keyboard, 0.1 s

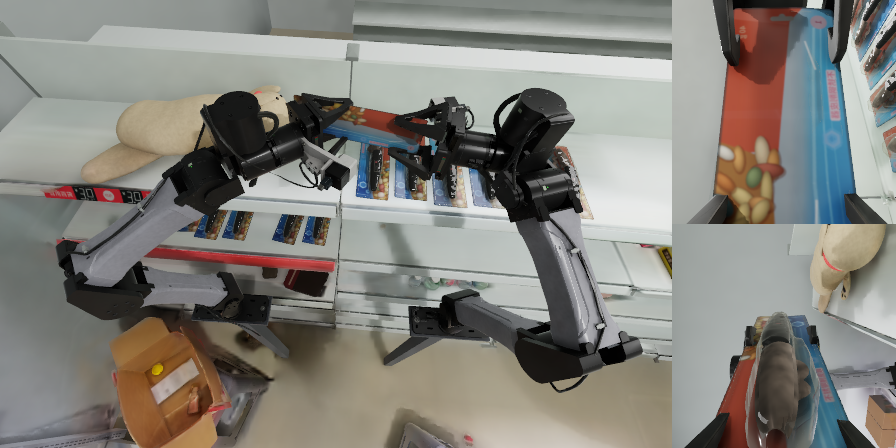R 108 344 369, -97 1 25, 0 100 -3, 61. L 17 344 409, 85 1 53, -1 100 0, 61. Camera 842, 1 86 51, 100 -1 0

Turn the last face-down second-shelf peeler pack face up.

R> x41 L> x41
